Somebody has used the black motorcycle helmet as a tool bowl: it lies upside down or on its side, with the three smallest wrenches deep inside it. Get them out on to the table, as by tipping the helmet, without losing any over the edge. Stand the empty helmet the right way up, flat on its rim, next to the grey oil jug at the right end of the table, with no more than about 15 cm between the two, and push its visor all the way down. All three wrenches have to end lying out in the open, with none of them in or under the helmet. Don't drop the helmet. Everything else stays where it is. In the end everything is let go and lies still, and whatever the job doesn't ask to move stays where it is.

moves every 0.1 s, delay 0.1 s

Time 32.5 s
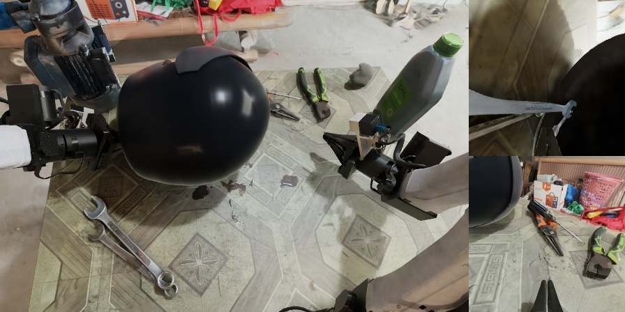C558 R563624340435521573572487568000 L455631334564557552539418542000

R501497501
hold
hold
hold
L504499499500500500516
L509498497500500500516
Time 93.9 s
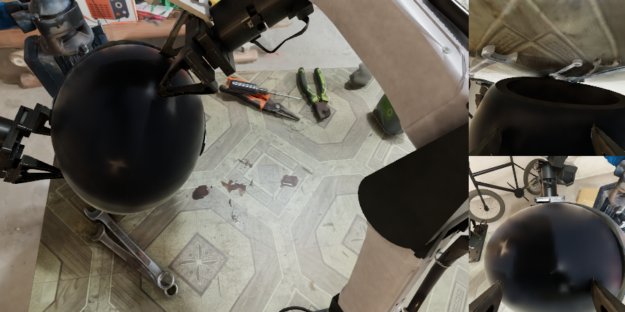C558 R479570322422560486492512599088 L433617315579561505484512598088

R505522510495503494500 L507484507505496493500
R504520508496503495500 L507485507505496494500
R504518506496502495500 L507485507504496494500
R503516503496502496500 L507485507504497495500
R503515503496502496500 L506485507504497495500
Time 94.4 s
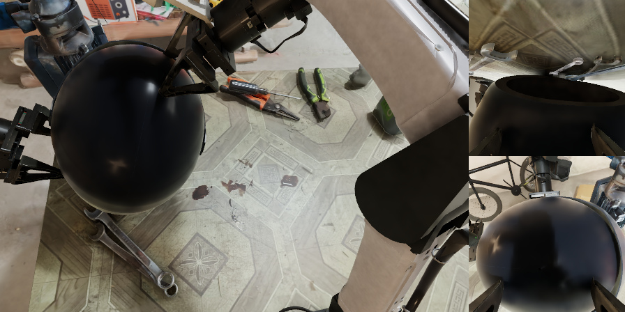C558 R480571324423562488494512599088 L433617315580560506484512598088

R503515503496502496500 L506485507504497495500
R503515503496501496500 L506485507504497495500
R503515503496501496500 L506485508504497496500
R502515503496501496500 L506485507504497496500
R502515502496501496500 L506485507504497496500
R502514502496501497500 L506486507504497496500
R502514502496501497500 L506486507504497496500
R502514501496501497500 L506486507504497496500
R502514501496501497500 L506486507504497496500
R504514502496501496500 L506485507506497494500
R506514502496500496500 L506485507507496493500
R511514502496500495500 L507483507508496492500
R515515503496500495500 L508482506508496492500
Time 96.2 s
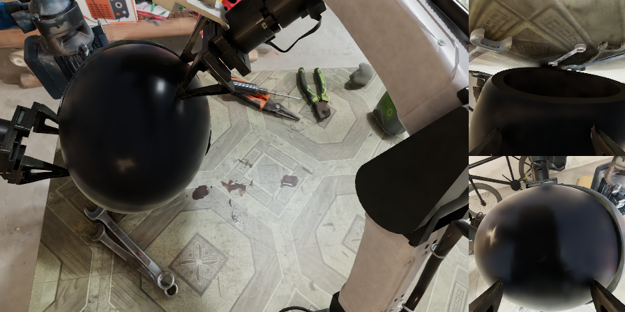C558 R486573325426566487495515599088 L435614315584554510483508598088

R504510500499497497500 L509486504501498499500
R505509500498498498500 L511487504501498498500
R507509499498498498500 L514488504501498497500
R509508499497498498500 L516489505501498495500
R510507499497498499500 L517490505501499495500
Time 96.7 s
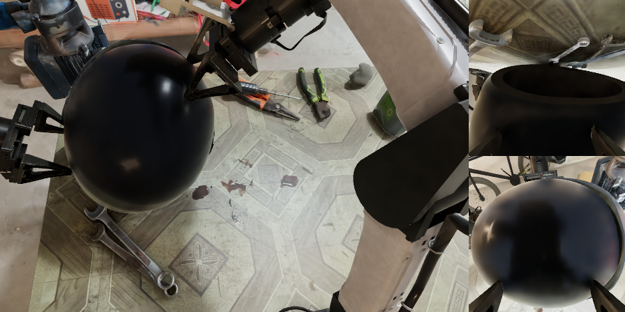C558 R489574325428568487495514599088 L437613315584553510482509598088

R508506499 L518492505501499494500
R507505498 L519493504502499494500
R506503497499497502500 L520494504502499494500
R506503496499497503500 L520494504502500495500
R506502496499497504500 L521494504502501496500
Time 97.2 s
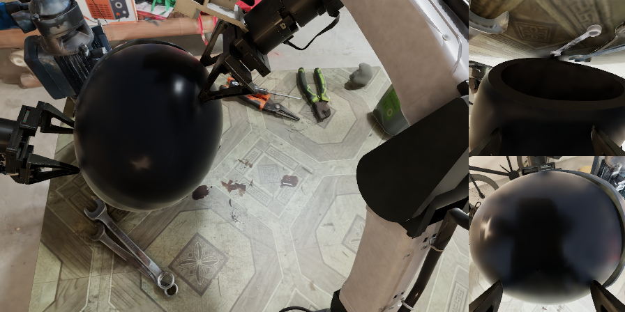C558 R493575326430570486496516599088 L439612315587547513480511597088

R507502495499497504500 L522495503503502496500
R507501494499497505500 L523496503502502496500
R506500494500497505500 L524497502502502496500
R505499493500497505500 L524498502502503497500
R504498493500497505500 L524498501501503498500
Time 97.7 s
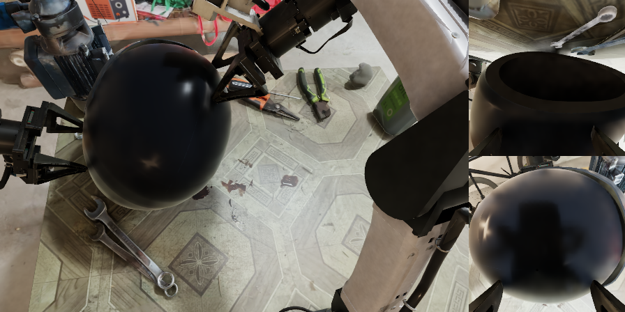C558 R498576327428568486497517598088 L443611315590542515479510597088

R502497492500497506500 L522499501500503499500
R500497492501497506500 L521500500500504499500
R496496492501496505500 L519500500500504500500
R493494491501496505500 L517502500500504500500
R491494492501496505500 L516502499499504500500
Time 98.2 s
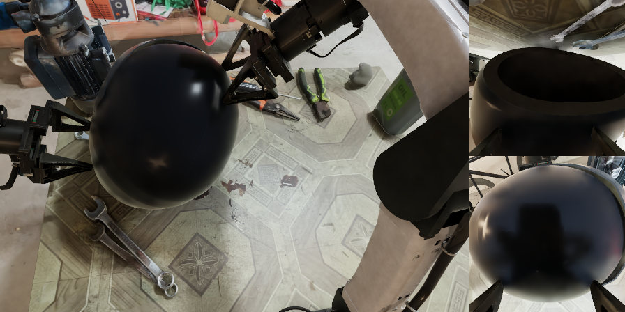C558 R501577327427568486498518598088 L445610316590540516478510597088

R491494492501496505500 L516502500499504500500
R491494492501496505500 L516502500500504501500
R491494492501496505500 L516503500500504501500
R491494492501496505500 L516502500499504500500
R491494492501496505500 L516502500499504500500
R491494492501496505500 L516502500500504501500
R491494492501496505500 L515503500500504501500
R491494492501496505500 L516502500499504500500
R491494492501496505500 L516502500499504500500
R491494492501496505500 L516502500500504501500
R490493492500496505500 L515504500499504501500
R488493492500497504500 L515504499498505501500
R485493494500497503500 L512506498497505502500
R482493494500497501500 L508508499497505504500
R480494496500498500500 L507509498496505505500
R478495497499498500500 L506509498495506506500
R480496498498499500500 L507508499495505506500
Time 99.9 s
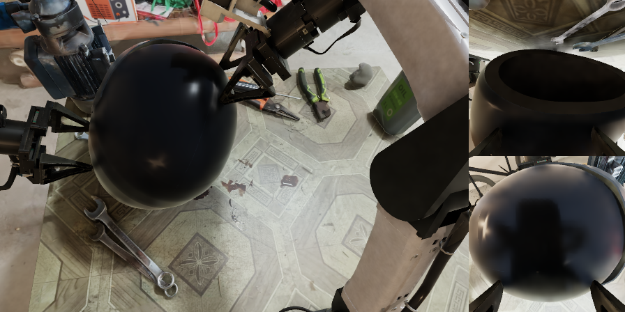C558 R501577326430570487499517598088 L445610316590541516478510597088

R482497499498499500500 L508507499495505506500
R484497498499499500500 L511507500496505506500
R486497497 L514506500497505506500
R489498497500499501500 L517505500498505506500
R491498497 L518504500498504506500
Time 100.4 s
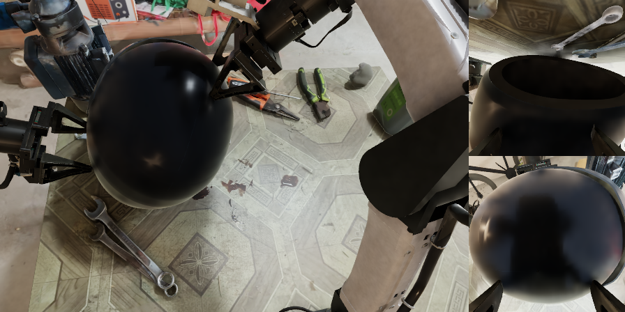C558 R497575327432572488501518598088 L444612316588545514479511597088

R493500496 L519503498499504506500
R495500496 L521501498499504505500
R498501496 L522500498499503504500
R501502496 L522498498500503503500
R504502496499498502500 L523496498500503502500
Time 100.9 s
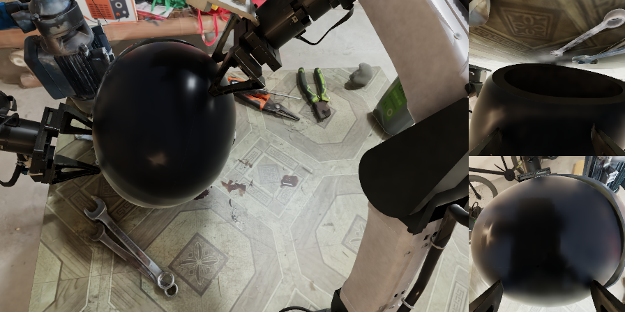C558 R497574327431572489502517599088 L447614316586550513479510597088

R506502495498498503500 L523493498500503501500
R508502495498499503500 L522492498501503500500
R509502495498499504500 L522491499502503500500
R511501496499499505500 L520490500503503500500
R513499498501499505500 L519487501504502501500
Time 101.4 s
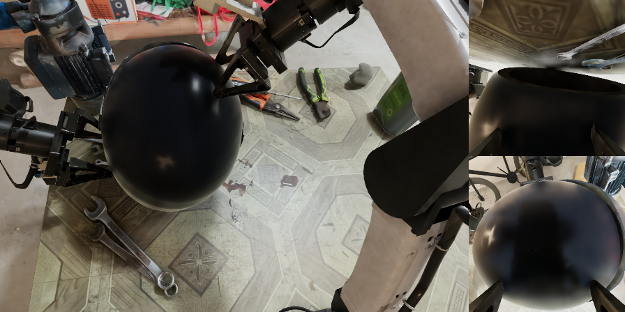C558 R499575326430570487501520598088 L453616315586550510481513597088

R515496500503500505500 L515485502505500501500
R515491501505500506500 L511483503505499501500
R516487501505501508500 L506484503504498501500
R515483500506501509500 L506487503503499501500
R513481499506501509500 L505488503503499501500
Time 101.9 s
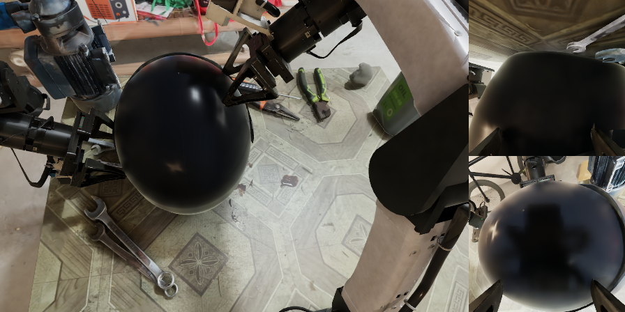C558 R502578326429569484501523597088 L459616315586550508483513598088

R510479497507500509500 L504489503504499502500
R507478496507500508500 L502490502504499502500
R505478496507500507500 L500490502504499502500
R504478496507500507500 L499490502504499502500
R504478496507500506500 L499491502504499502500
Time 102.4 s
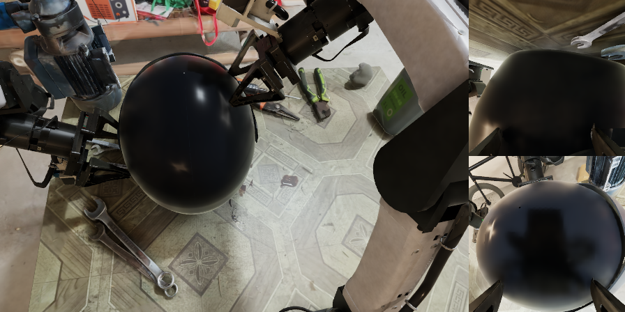C558 R505579327427567484501524597088 L461615315587549508483514598088

R504478496507500506500 L499491502504500502500
R504480496507500506500 L498492502503500502500
R504485498505500504500 L497495502503500502500
R502493500503500502500 L496495503504500502500
R500499502 L497495502503500502500
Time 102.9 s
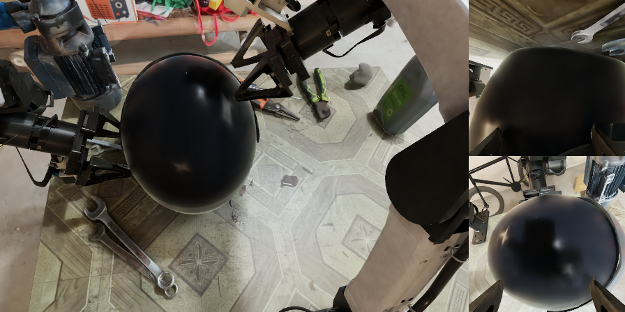C558 R505574325424563487499519598088 L461614315586550509482513598088

R500501502 L497496502503500501500
R500501502 L498497503
R500501502 L497502502
R500501502 L497504502
L497504502
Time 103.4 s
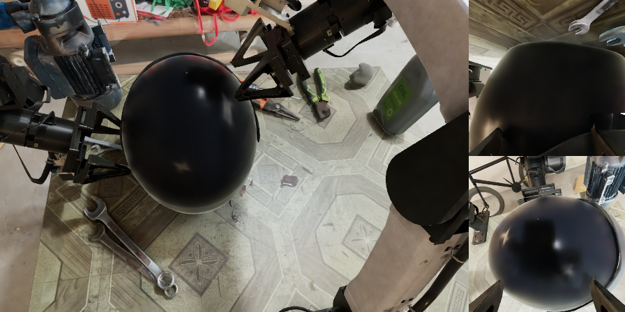C558 R505573325423563487499518598088 L461612315586550510482510598088

L497504502
L498504502
L498505501
L498505501
L499505501
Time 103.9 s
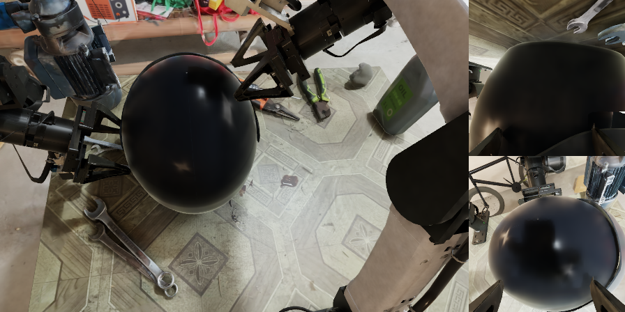C558 R505573325423563487499518598088 L461611315586550510483509598088

R502500502 L497505501497502506500
R504500502500501500500 L494505501496504511500
R509501503501502500500 L492512504496507519500
R513502503501503499500 L492521505495509525500
R516501503501504499460 L497528505493511527500
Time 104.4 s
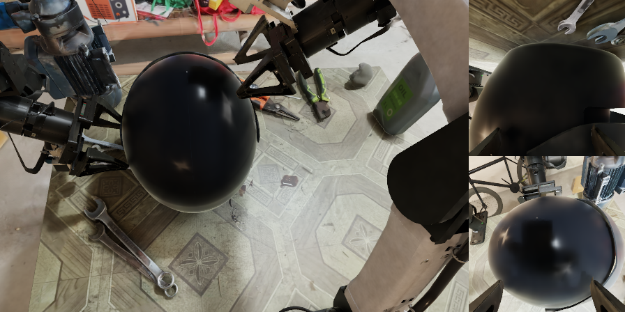C558 R507573326423563490501517598088 L460610318582557507486507599088

R518501501501505498460 L501532504491511529500
R522501500501506497460 L506528502491508526500
R525500500502506496460 L510522500491506523500
R528499500503506496462 L512514497492504517500
R529499500503507495481 L515510496492503511500
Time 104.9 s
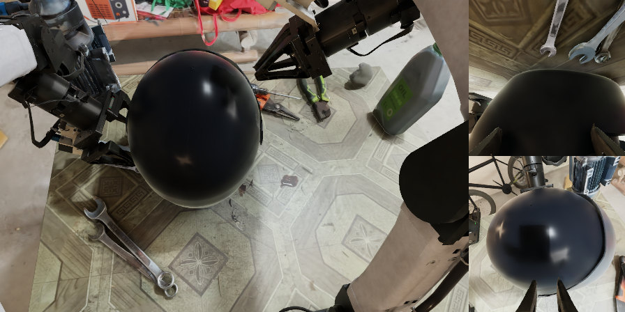C558 R515573329423564497509516598009 L463616322562578496496508600088

R531500500503507495500 L518508495493503506500
R532501500503508494500 L521507495493504503500
R534502500503508494500 L527507496494505502500
R535502500503508494500 L532506496495505501500
R536502501503509494500 L539505496495506498500
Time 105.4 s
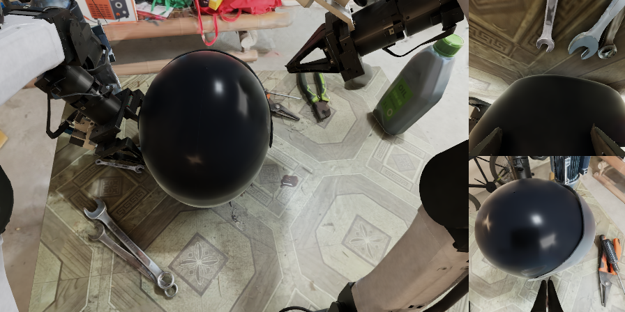C558 R528572332427567509522512597000 L468617323556582491500511599088

R537502501503509494500 L544503496495506496500
R538502501503509493500 L548503495494506494500
R538502501504509493500 L552501493494506492500
R539501502504509493500 L555500492493506491500
R539500501504509493500 L556499491493505490500
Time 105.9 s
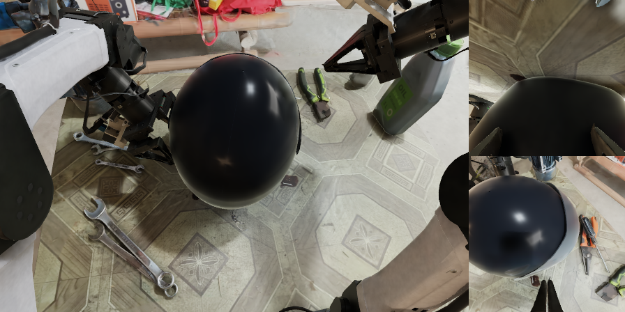C558 R542572335432571520535508593000 L481619324557581486507513599088

R539501502504509493500 L556498490494505490500
R540500503505509492500 L556497489494504491500
R540499503506508492500 L556496489494504491500
R540498503506508492500 L556496490495504491500
R539497504506508492500 L556496491495504491500
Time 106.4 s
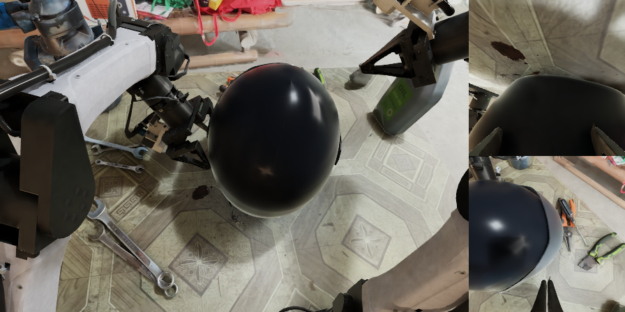C558 R561573337441574533549500587000 L501619323561576478515517597088

R539497504506508492500 L555497491495504492500
R538499504505507492500 L555497492494504492500
R538501505504507493500 L555497492494504491500
R537502506504506493500 L554498491494504491500
R537506506503506494500 L553498490494503491500
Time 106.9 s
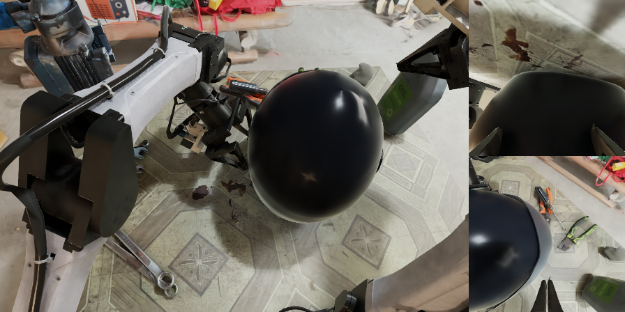C558 R576571339452575545559489580000 L520619323566571473522516596088

R537509506502506494500 L553498490495503491500
R536509506501506494500 L554498491496503491500
R533508506501505494500 L555498492498503491500
R532508506501505495500 L555498491501503492500
R530509505501504495500 L549498491502503494500
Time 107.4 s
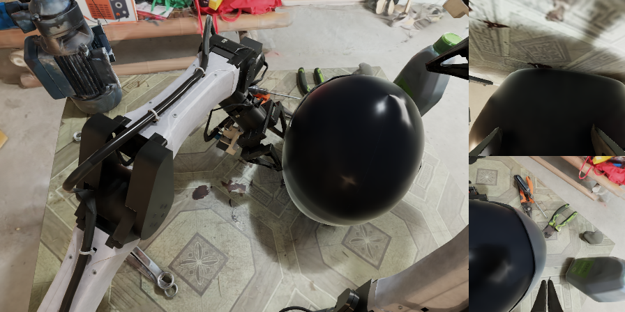C558 R589572340461575553565482574000 L538619324571565472527511596088

R528509504501504496500 L544498491503503495500
R525509503500504496500 L535500493503502496500
R523509503500503496500 L528502495504501498500
R520509503499503497500 L519503496
R518510503499502497500 L513505497502500501500
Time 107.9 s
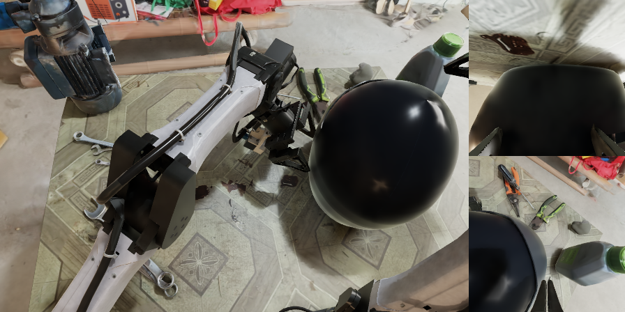C558 R599573341467575557568477570000 L551618324575562476530501595088

R515509502499502498500 L503507500502500502500
R513508502 L493509502502500504500
R510507502 L487507501499499505500
R508507503 L483506502498498505500
R506507502 L486505502498498505500
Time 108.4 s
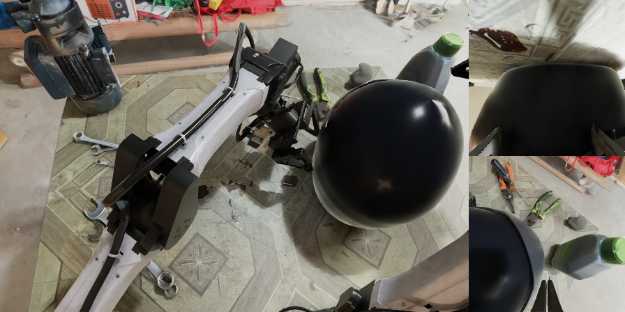C558 R602574341469575558569476568000 L552618324575562476531498595088

R505507502 L487504503499497505500
R505507502 L491501504500498503500
R505507502 L493501503501498503500
R504506501 L493500503501498503500
R503504501 L493500502501498503500
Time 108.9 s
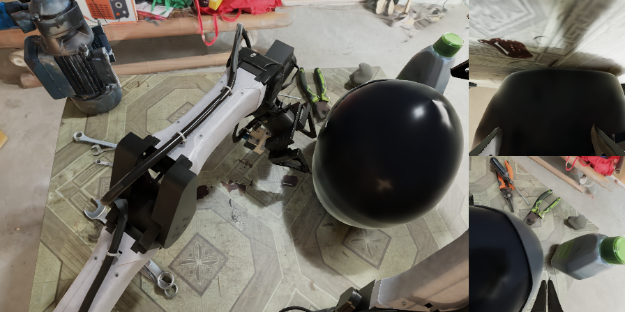C558 R603575342469576557569477569000 L551619324574562475531501595088

R502501500 L493497503501498503500
L495494503502498502500
L497492503
L499491502
L500495501
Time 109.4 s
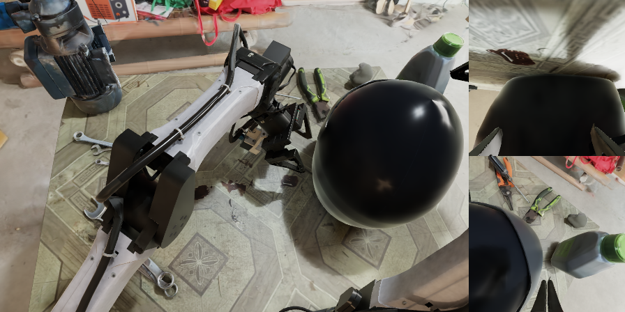C558 R604576342469576557569477569000 L549620325573564477529501596088

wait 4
R499505499499500501500 L501500499
R498510499497500502500 L501499498501501500500
R497517494494501502500 L497497497501501502500
R496524490491501503500 L494494497502501503500
R495525488490501503500 L486487497504500505500
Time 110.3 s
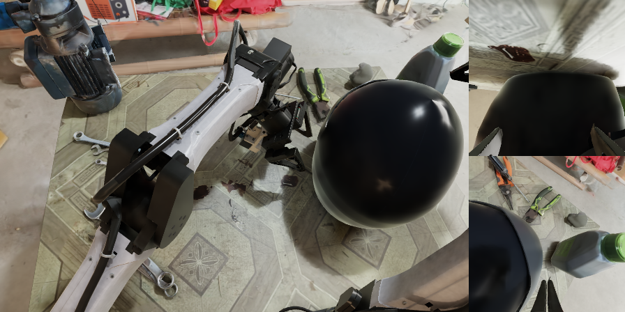C558 R604578341469577556569478569000 L548619324572566477529502596088

R495520488491501502500 L479479499506500506500
R491519488492500503500 L468473499504499506500
R487520487492499504500 L461476501503499506500
R486519488491498504500 L457484502500499504500
R487516489492498503500 L457489502498499503500
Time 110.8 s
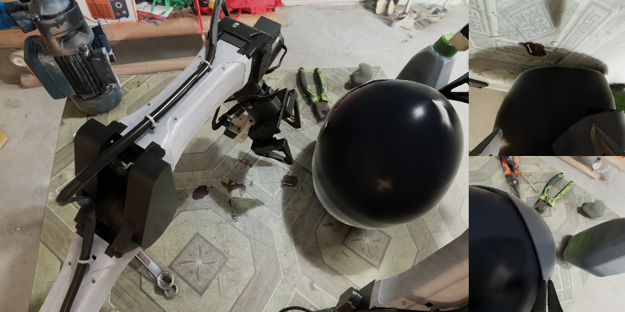C558 R603586338467581548570487570000 L538610324568571480527501596088

R491513493494498502500 L459491501497499500500
R492513495494498501500 L461490501497499498500
R493517500494497502500 L468489499497500497500
R494523504493497503500 L475489497497501496500
R494525506493496503500 L486492496497502495500
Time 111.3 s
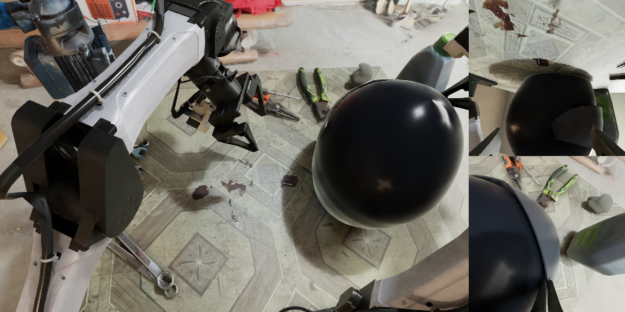C558 R603588337467583545570489571000 L520605327567572481522505597088

R494528507493496503500 L492494495498502495500
R494529507492496503500 L498495496498502496500
R494530506492496503500 L500496495498501496500
R498522509495497501500 L502496496499501497500
R500505511501498499500 L502496497499501497500
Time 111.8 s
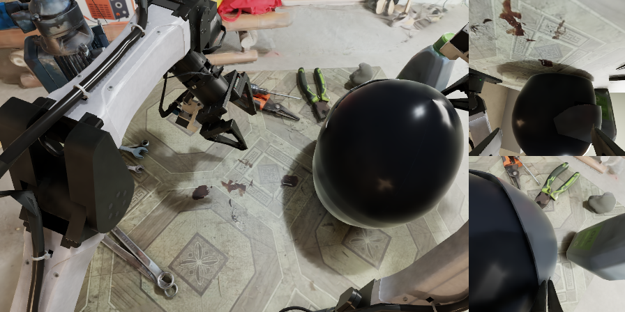C558 R605592340466584543569491572000 L516604326568571479522507597088

R502490512505500498500 L502496497499501497500
R506484515507501497500 L503497497499501497500
R503489512505501499500 L502497498
R499496507 L501498498
R496500503
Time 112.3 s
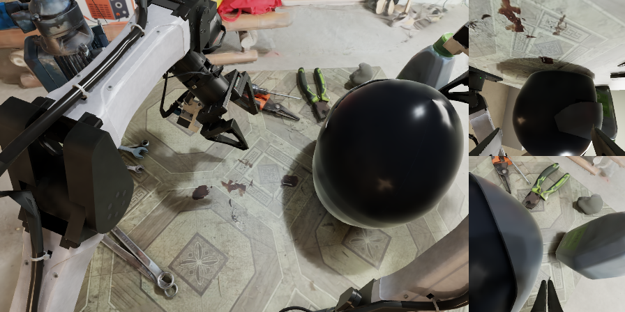C558 R608590343470583547569485571000 L516604326569569479523506597088

R495500503
R495499503
R495499503
R496500502
R496500502
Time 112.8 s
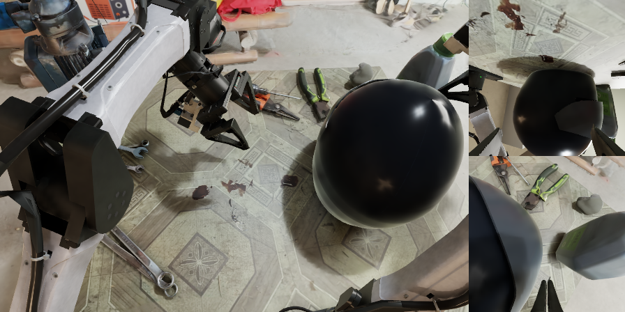C558 R608590344469583547570486570000 L517603326570568479524506597088

R497500501
R497501501
R498501501
hold
hold
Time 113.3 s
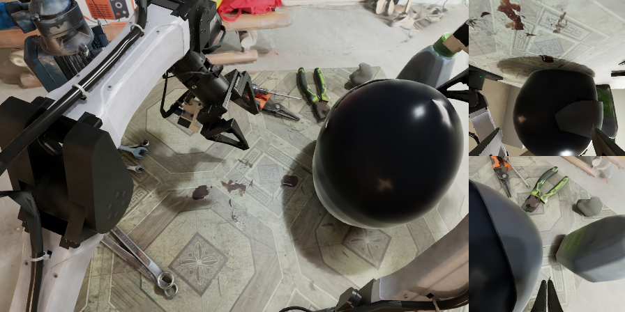C558 R607590344468582548570486570000 L517603326570568479524506597088

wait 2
R501497500501500500500
R502492501503501500500
R507480500506503498500
R511468499509505496500
R516449495513507494540
R519433491516509492540
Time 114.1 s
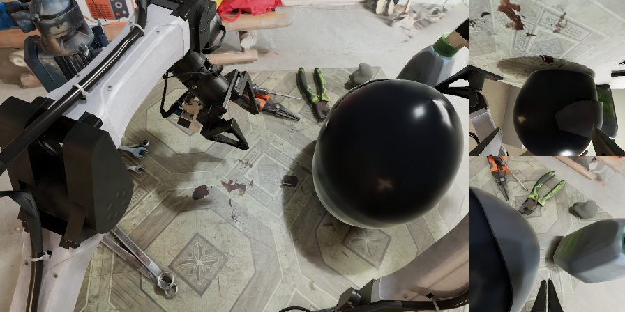C558 R608587346469580551570483569007 L517603326570568479524506597088

R520426487518510491540
R516425484518510491540
R511433484516508492540
R509442486514507492523
R507456488510505494507
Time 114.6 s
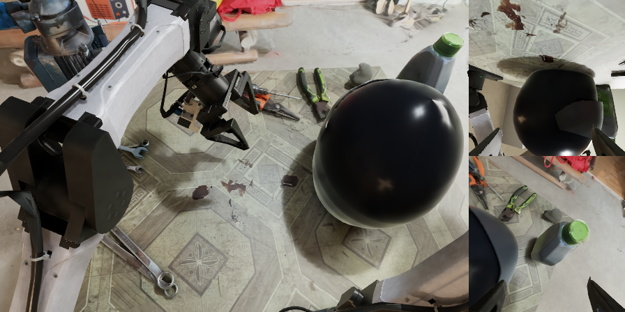C558 R615569345481572566574467558082 L517603326570568479524506597088

R504465489508504495500
R502473489506503496500
R501480489504503498500
R501481489504503497500
R501481489504503497500
